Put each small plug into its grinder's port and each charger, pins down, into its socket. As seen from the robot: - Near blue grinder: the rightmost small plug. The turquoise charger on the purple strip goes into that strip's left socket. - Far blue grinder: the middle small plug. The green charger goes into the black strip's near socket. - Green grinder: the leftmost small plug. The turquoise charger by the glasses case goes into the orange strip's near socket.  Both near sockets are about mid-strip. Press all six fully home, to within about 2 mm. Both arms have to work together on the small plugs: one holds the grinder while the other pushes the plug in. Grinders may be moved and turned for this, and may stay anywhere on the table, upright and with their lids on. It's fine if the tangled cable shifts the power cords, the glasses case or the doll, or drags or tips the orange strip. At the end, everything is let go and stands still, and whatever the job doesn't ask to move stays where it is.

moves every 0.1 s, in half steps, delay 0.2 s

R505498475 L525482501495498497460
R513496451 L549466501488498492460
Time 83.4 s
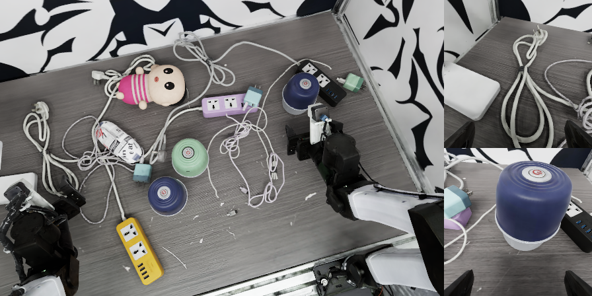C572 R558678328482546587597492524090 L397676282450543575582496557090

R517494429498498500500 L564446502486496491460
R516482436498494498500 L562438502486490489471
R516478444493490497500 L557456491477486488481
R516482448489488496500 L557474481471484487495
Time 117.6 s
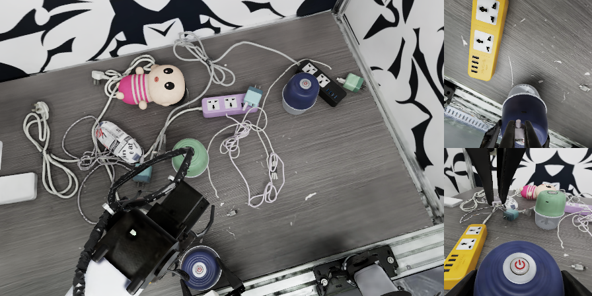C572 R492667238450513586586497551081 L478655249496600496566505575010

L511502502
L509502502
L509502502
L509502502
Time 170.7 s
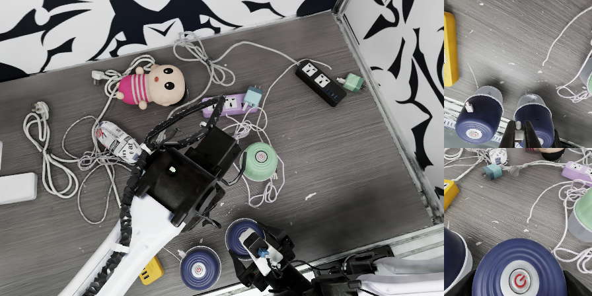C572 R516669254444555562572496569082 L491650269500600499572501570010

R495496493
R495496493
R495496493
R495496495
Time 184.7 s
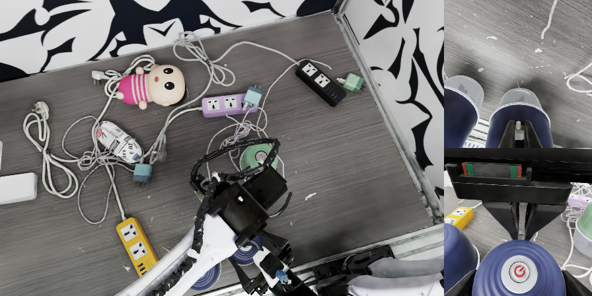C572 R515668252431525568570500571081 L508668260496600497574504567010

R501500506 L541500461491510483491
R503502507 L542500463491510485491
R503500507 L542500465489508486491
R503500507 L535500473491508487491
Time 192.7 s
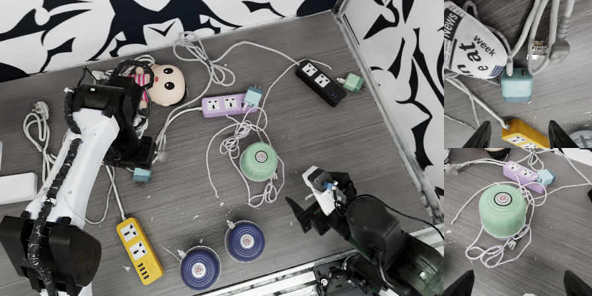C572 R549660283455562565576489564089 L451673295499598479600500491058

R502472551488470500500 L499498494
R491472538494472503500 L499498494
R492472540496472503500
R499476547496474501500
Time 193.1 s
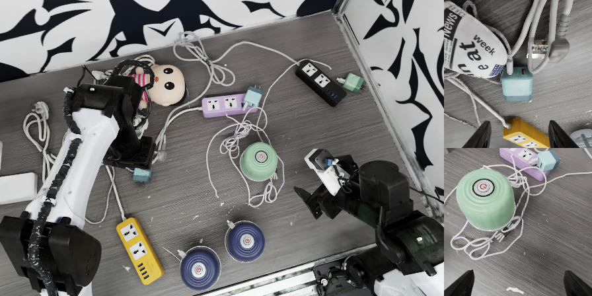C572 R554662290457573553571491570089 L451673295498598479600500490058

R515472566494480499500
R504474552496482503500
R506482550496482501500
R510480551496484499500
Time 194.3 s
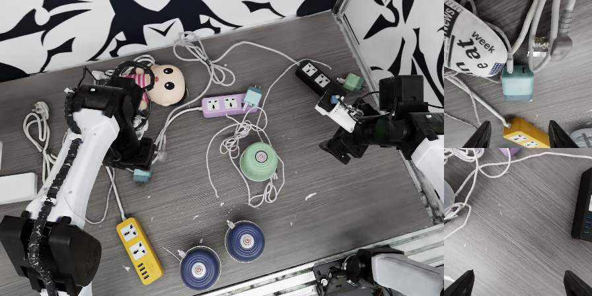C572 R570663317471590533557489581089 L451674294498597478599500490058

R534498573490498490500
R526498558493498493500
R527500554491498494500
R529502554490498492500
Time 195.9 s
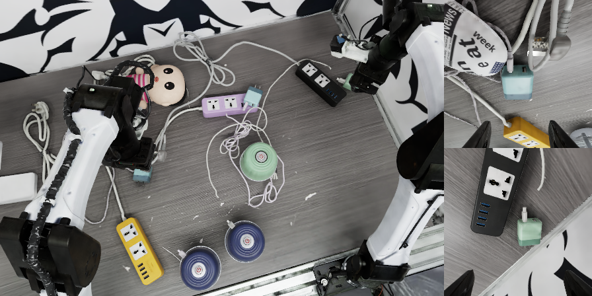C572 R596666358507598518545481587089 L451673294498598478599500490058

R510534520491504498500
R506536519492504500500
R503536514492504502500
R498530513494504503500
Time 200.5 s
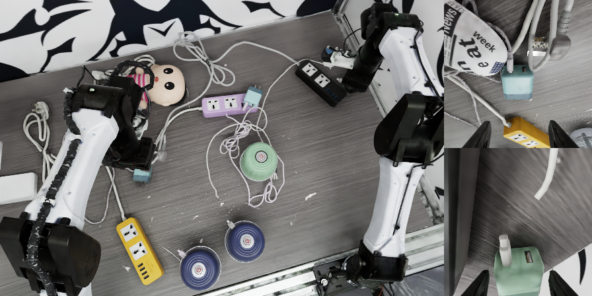C572 R601688365516599506547487587059 L451673294498598478599500490058

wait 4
R500502500498500498460
R500502500498500498460
R500502500498500500460
R500504498498500500460
R499504496498500500460
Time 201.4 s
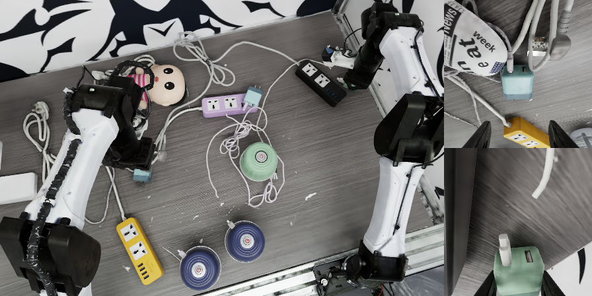C572 R601687365516599506548487587041 L451673294498598478599500490058

R498470498500504502490
R496436499503506506490
R490428500509516513490
R482436493512524518490
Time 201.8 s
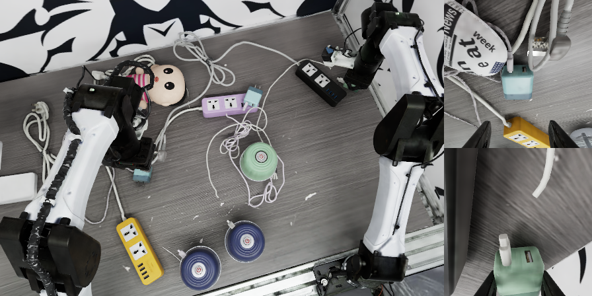C572 R601686365516599506548487587041 L451673294498598478599500490058

R477462484511530526490
R473458489518536529490
R473442507530538531490
R472432524541542531490
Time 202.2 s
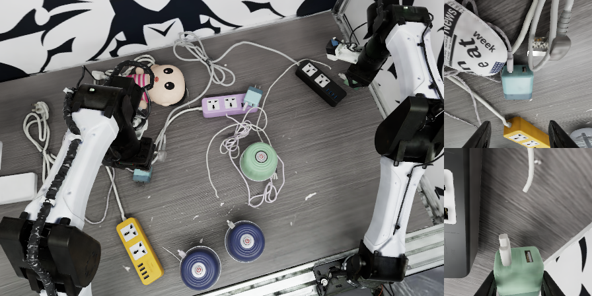C572 R600683364511599505556489582041 L451673294498598478599500490058

R471434530545542530490
R469438530545542530490
R470440534548540527490
R470440536550540525490
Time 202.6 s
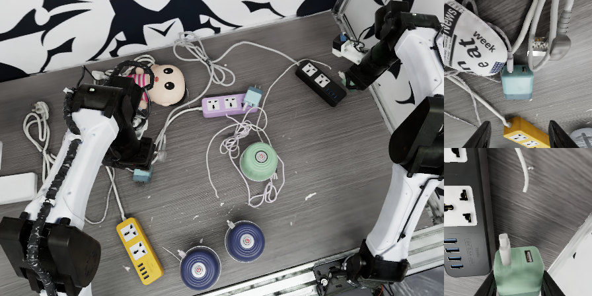C572 R596680360499599513575492566041 L451673294498598478599500490058

R473438540553542522490
R473434542555542522490
R472434542555542520490
R472432544555542520490
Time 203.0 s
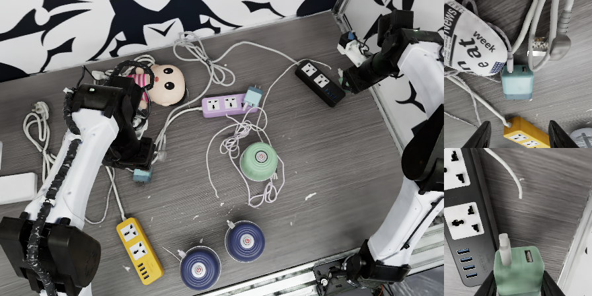C572 R593679359494596527588492548041 L451673294498598478599500490058

R468428547558540517490
R468426545560540513490
R474424544561540509490
R478422545562542506490
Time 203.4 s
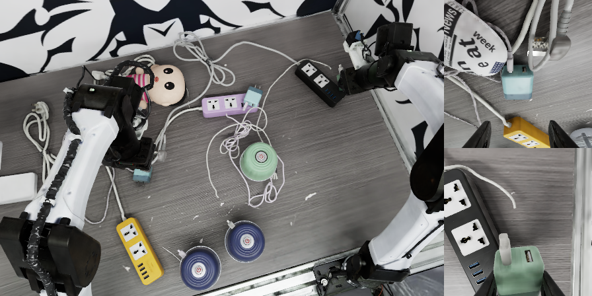C572 R590678359495590542596493527041 L451673294498598478599500490058

R482418544564544504490
R486416543564544502490
R486414541565546502490
R490414541565546502490
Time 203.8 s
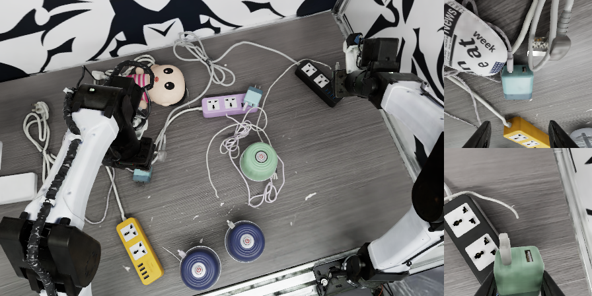C572 R586677360502582557599492507041 L451673294498598478599500490058

R491418536565546500490
R494420534567548497490
R496426529566548493490
R497432527566548491490
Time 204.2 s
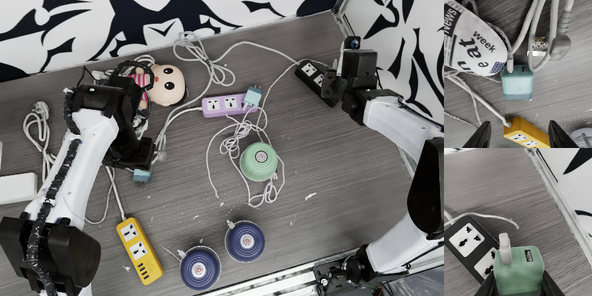C572 R582676361514572568599491489041 L451673294498598478599500490058

R499444525563548490490
R501460518559550491490
R502470510557550489490
R503468506557550487490
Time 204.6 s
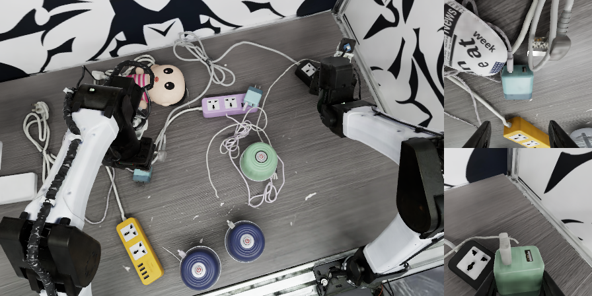C572 R579673364534553578594489466041 L451673294498598478599500490058

R507458505547540491490
R509454502545538491490
R505448503547538491490
R499452506543534492490
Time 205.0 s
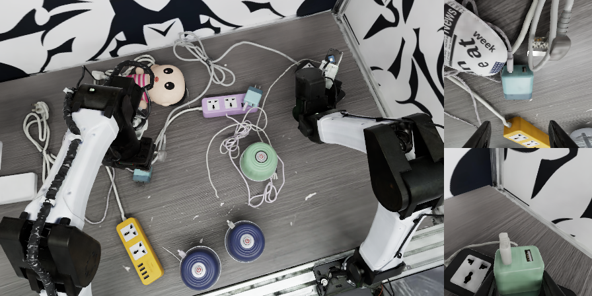C572 R577677365550539577586487451041 L451673294498598478599500490058

R492460502543534490490
R494460499543536490490
R498458498541534490490
R499458496533524494490
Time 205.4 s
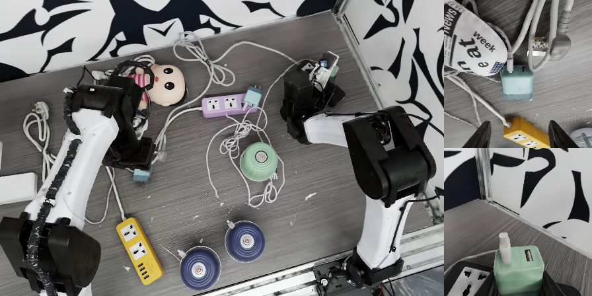C572 R577676365562526574578489438041 L451673294498598478599500490058

R503456493526516499490
R503454493521512502490
R499460496519508502490
R498464498517506503490
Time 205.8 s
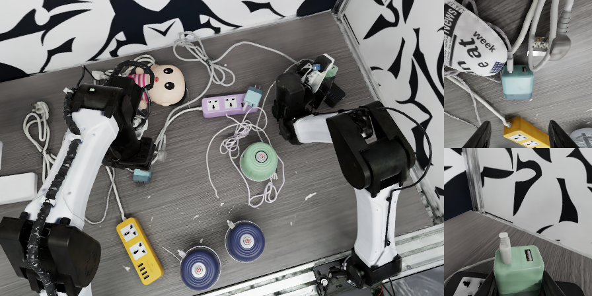C572 R577676365571515569570491429041 L451673294498598478599500490058

R496464499515504503490
R496470499513502504490
R496476501511502502490
R498480500507500503490
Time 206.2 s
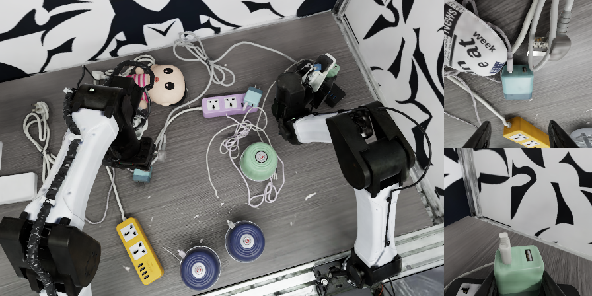C572 R577674365573512567568494427041 L451673294498598478599500490058

R498484500
R498488502
R498490502
R498490500
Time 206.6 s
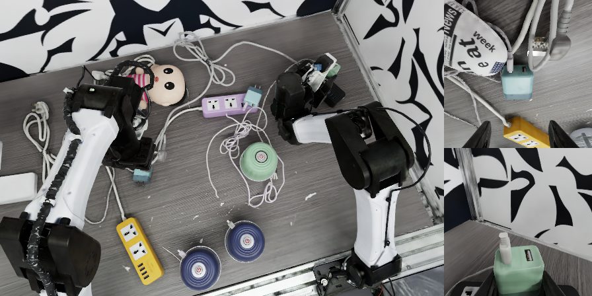C572 R577673365573510567568496426041 L451673294498598478599500490058

R498494500
hold
R500504500
R500506500
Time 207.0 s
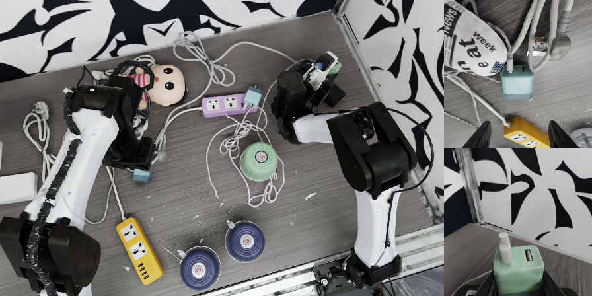C572 R577671365573510567568498426041 L451673294498598478599500490058

R500506500
R500504500
hold
hold
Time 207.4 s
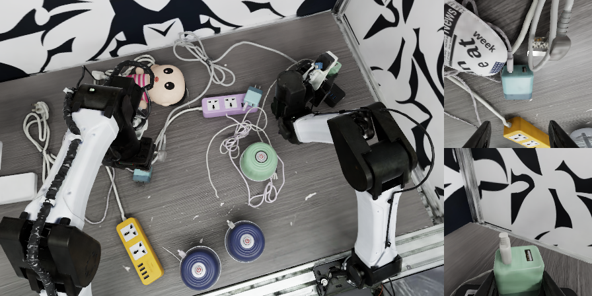C572 R577671365573510567568497426041 L451673294498598478599500490058

hold
hold
R500508500502510500490
R500512500504522501490
R500518500504526501490
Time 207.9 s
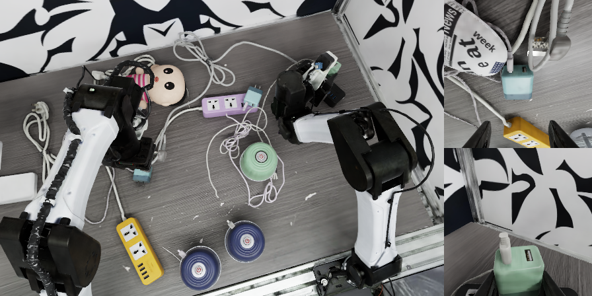C572 R577671365573510567568497427041 L451673294498598478599500490058

R501534496502524500490
R508552486495520497490
R509554486491516494490
R508542488491510496490
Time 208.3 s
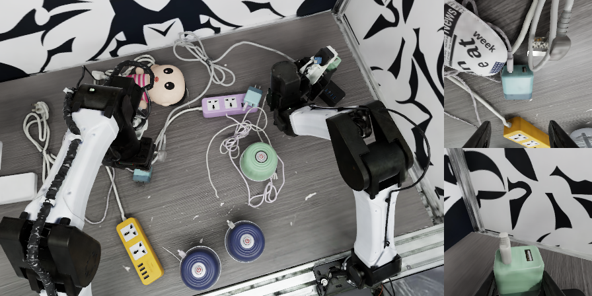C572 R575667367577509563563505422041 L451673294498598478599500490058

R505530493493508495490
R505526493495506495490
R505524493495506495490
R503522495495504497490
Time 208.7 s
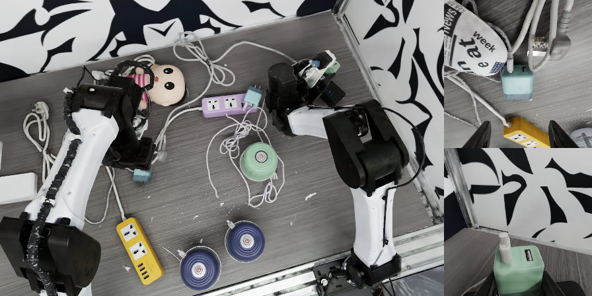C572 R576671366580509559559503419041 L451673294498598478599500490058

R502516498
R500506500
hold
hold
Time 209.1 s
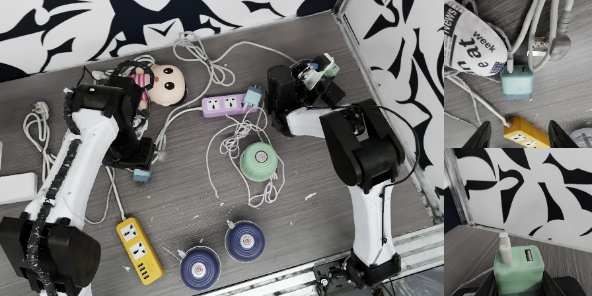C572 R577674365581509558558501418041 L451673294498598478599500490058

hold
hold
hold
hold
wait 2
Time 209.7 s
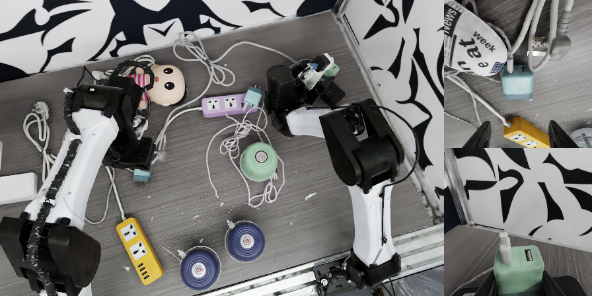C572 R577674365582509557557500418041 L451673294498598478599500490058

R500508500
R500514500
R500518500
R500516500
R498512502
R498512502
R498510502
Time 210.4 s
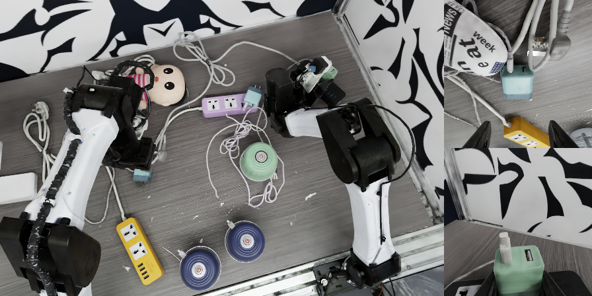C572 R577677365582510557557498418041 L451673294498598478599500490058

R500514500500498500490
R500520500
R500526500493496497490
R500526500493496497490
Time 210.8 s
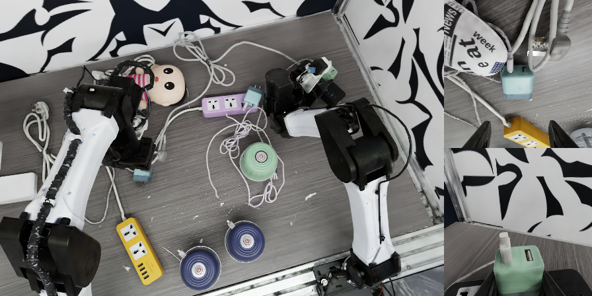C572 R577677365582509556556501417041 L451673294498598478599500490058

R500526500491494498490
R500526500489494496490
R500526500489494496490
R500526500489494496490
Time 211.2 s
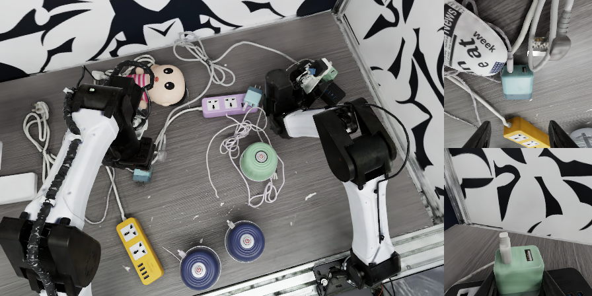C572 R577677365583508556556503417041 L451673294498598478599500490058

R500526500489494498490
R500524500489494498490
R500524498489494498490
R500524498489494498490
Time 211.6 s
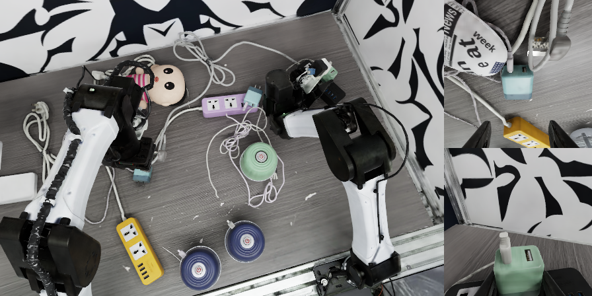C572 R577678365583507556556503417041 L451673294498598478599500490058

R500522498489496498490
R500520500489496498490
R500520500489496498490
R500520500489496498490
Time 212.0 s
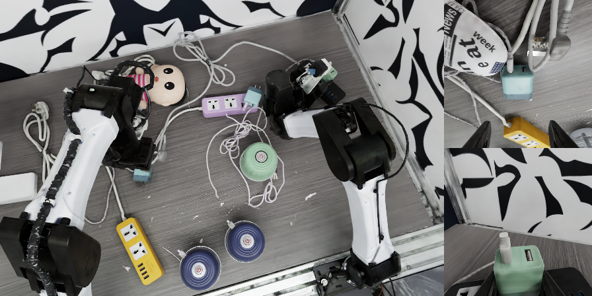C572 R577678365583507556556503417041 L451673294498598478599500490058

R500520500489496498490
R500520500489496498490
R500518500491496498490
R500518500491496498490
R502512498
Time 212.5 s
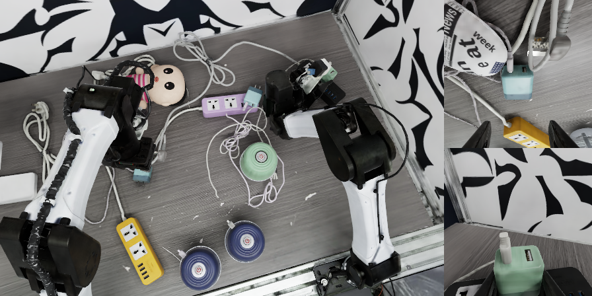C572 R577678365582508556557501418041 L451673294498598478599500490058

R502512498
R502510498
R502510498
R500510498
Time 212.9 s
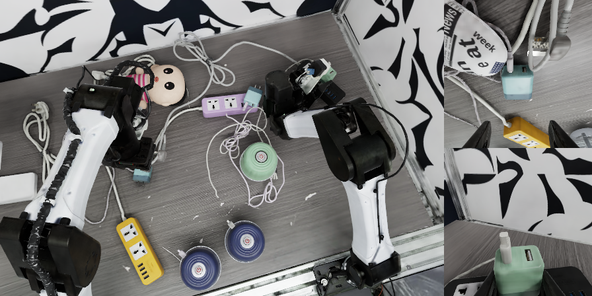C572 R577679365582508557557500418041 L451673294498598478599500490058

R500510498
R500510498
R502510498
R502510498
R502512498
R503532493489496496490
R504554487482494491490
R506578480473492489490
R507598474467492486490
R509604472463492487490
R507600474463494489490
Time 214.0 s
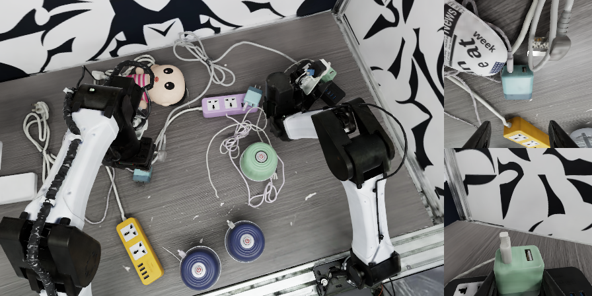C572 R577679365581507558558501418041 L451673294498598478599500490058

R509600474463494489490
R509600474463494489490
R509600474463494489490
R505566485476496492490
R501528496489498498490
R503530495489498498490
R503534493487498496490
R502534491487498496490
R502534491487498496490
R503534493487498496490
R505534493487498496490
R503534493487498496490
R502534491487498496490
R502534491487498496490
R503534493487498496490
R502534491487498496490
R502534491487498496490
R503534493487498496490
R503522495491498498490 L498524500
R502514498496500499490 L498542498
R500506498498500498490 L498552498
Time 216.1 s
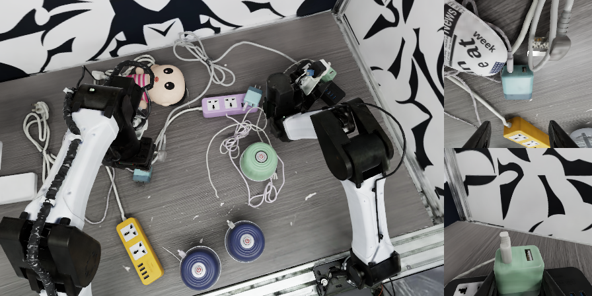C572 R577679365581507558558501418041 L451673294498598478599500490058

R500500500500500500490 L499546504
L500526510
L500522510
L499522506
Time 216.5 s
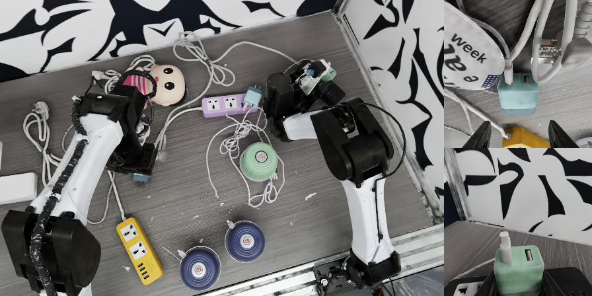C572 R577679365581507558558501418041 L451680292498597476599500490058

L499524504
L498524502
L499520504
L498524500
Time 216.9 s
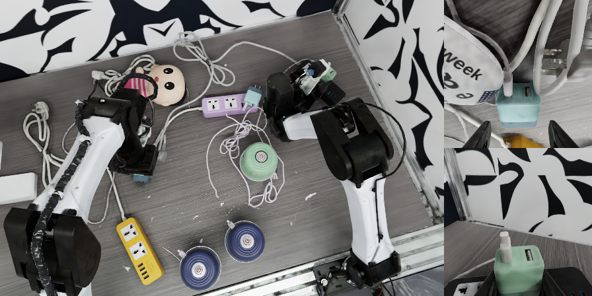C572 R577679365581507558558500418041 L451684293498598478599500490058

L498524500
L498520500
L498514500
L498512498
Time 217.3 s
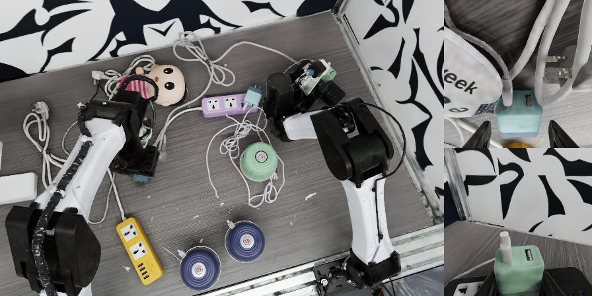C572 R577679365581507558558500418041 L451686293498598479599500490058

L497510496
L498508498
L498508498
L498508498
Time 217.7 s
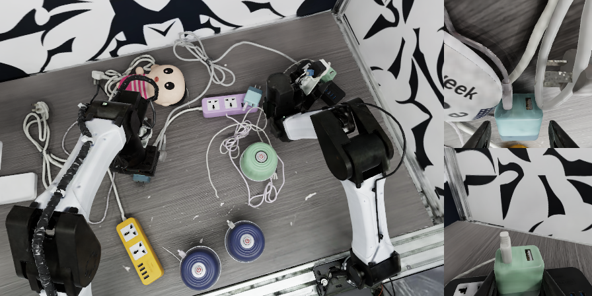C572 R577679365581507558558500418041 L451686294498598479599500490058

L498508498
L497508496
L497508496
L497508496
L498504498
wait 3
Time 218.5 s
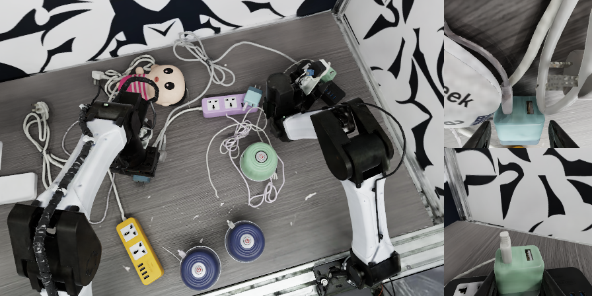C572 R577679365581507558558500418041 L451687293498598478599500490058

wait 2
R500500500500500500535 L500500500500498500460
R500500500500500500535 L500500500500498500460
R500500500500500500531 L500500500500498500461
L500498500500498500461
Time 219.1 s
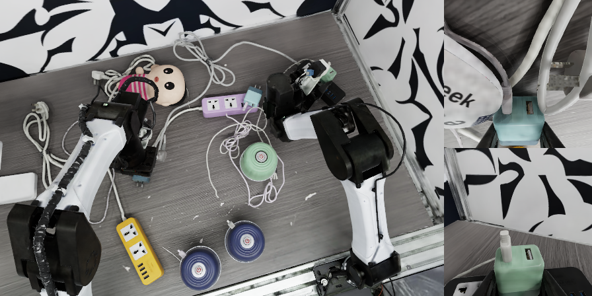C572 R577679365581507558558501419058 L450687293498598478600500490040

L500500500500498500461
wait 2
R500494498 L499490496
R499490496 L500480492
R495482493 L503478475
R490474490 L506474458500500502490
R480456483 L513472442506504501490
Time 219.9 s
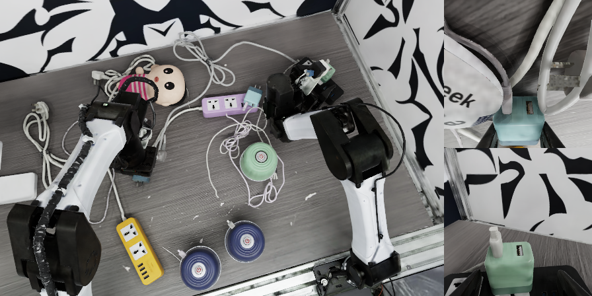C572 R577679365581507558558501419074 L450687293498598478600500490040

R469440477 L523472442514510497490
R464420472 L536472446527516495490
R464400472511504504500 L550472456539524492490
R471376475520498508500 L556472465547530491490
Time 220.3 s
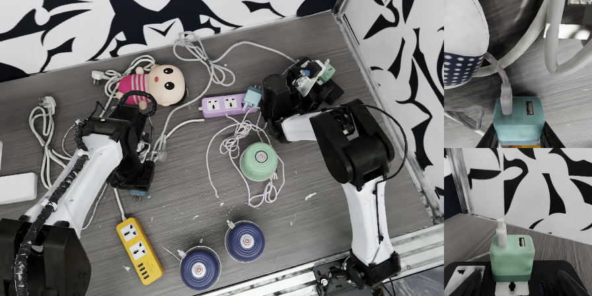C572 R574680364580509559560495420074 L450687284498597476600500490040

R477358478527494511500 L559470476555532487490
R485350485529482513500 L558470485556534485490
R485348495529470515500 L557470487558536483490
R486344501530460517500 L555468489555538481490
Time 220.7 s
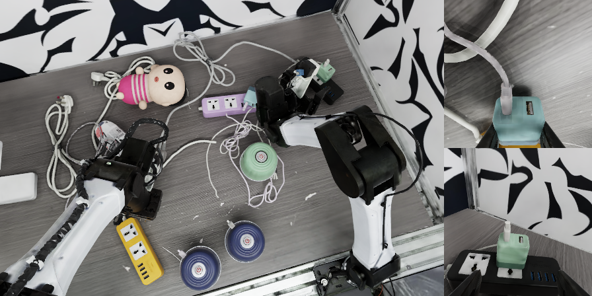C572 R569673358576512564565485425074 L456686270498600492597500478040

R483338505532454518500 L555468487555540479490
R485358509534468520500 L545468503543530481490
R488358511532466520500 L546466505543530479490
R491360508530462519500 L547466503544532477490
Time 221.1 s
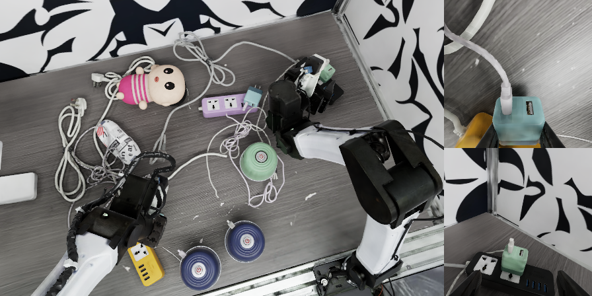C572 R567662356561515578579485441074 L461685261504599511593500463040

R494354499528456517500 L546464495550536472490
R491342496528452517500 L547454501552538465490
R481354485528450517500 L541450514554538463490
R475374474525448515500 L539448521554538461490
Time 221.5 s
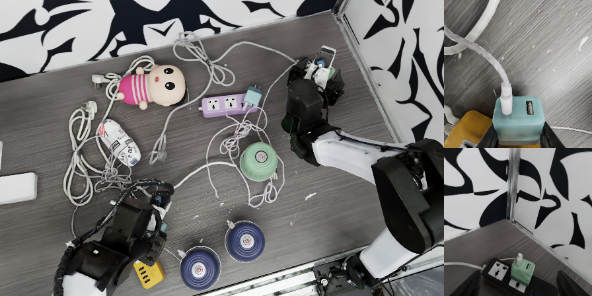C572 R566654356546516587589489455074 L462685257511597523589501455040

R465400458523446514500 L536444526556536461490
R460412449523446512500 L536440528557536458490
R458414439523446514500 L536436526559538458490
R455410437525446515500 L535434524559540460490
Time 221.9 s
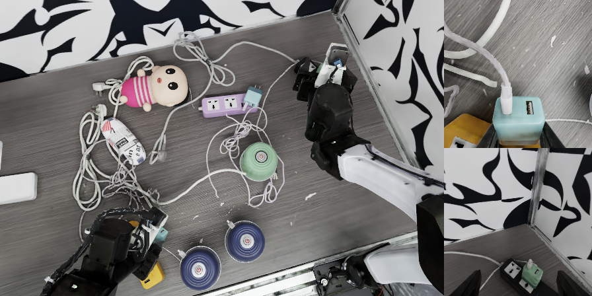C572 R562645351518518597598493483074 L463683253530588538582496443040

R457408435527446515500 L532432520561540460490
R456410433527448515500 L529430515563542459490
R456412433527448515500 L522428510565542457490
R454412431525446515500 L513426504565542457490
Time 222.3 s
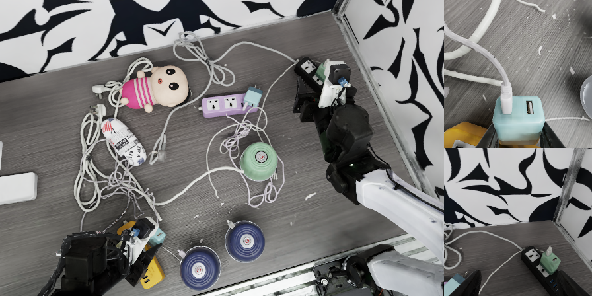C572 R557645342493521598600496508074 L463682253545576547577493437040

R456414431525446515500 L506428497565542455490
R454416430525446515500 L502428491567544456490
R453420426525446513500 L501430485569544456490
R453422424525446513500 L498430480569544458490
